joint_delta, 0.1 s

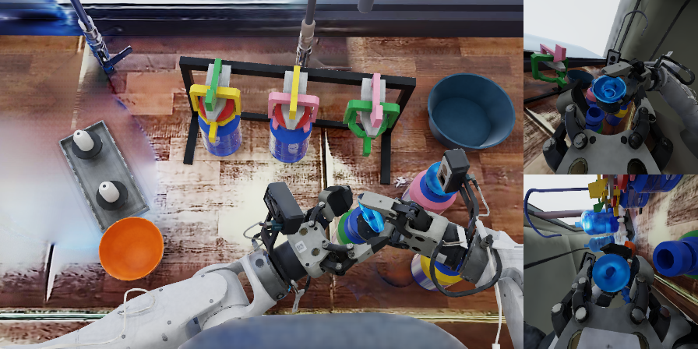R joints -86 -50 94 -123 36 31 46, 395 -128 212, 47 86 -18, -10 -16 -98, 64. L joints 50 -63 -20 -106 30 1 16, 382 -129 218, 48 -84 24, -85 -37 38, 84. Camera 166 20 893, 38 0 -92, 0 -100 0

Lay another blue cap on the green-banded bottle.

R499501500500501500500492 L505507501497501501503501
